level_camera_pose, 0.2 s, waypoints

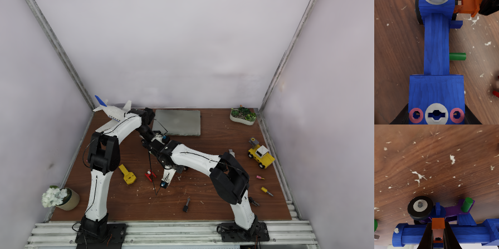R -50 815 398, 8 95 30, -92 -5 40, 14. L -140 828 504, 47 86 -21, -41 0 -91, 52. Camera 896, 0 78 63, 100 -1 0
R488704350508595530408495540014 L465707376547586479459500409052

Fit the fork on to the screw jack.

R489704353508594532409494541011 L465707376547586479459500409038
